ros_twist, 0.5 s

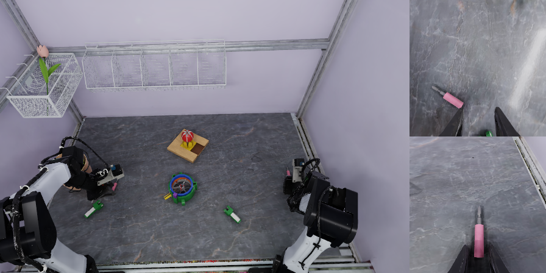R 369 -428 13, 81 -2 -58, -3 -100 -1, 26. L 305 293 69, 18 -41 -90, -93 -37 -1, 37. Camera -106 -60 888, 63 -1 -78, -2 -100 -1

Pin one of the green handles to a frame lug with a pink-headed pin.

right_twist: {linear: {x: 0.000, y: -0.001, z: 0.001}, angular: {x: 0.00, y: 0.00, z: 0.00}}
right_gripper: {position: 0.026}
left_twist: {linear: {x: -0.125, y: 0.151, z: -0.040}, angular: {x: -0.15, y: -0.01, z: 0.80}}
left_gripper: {position: 0.037}
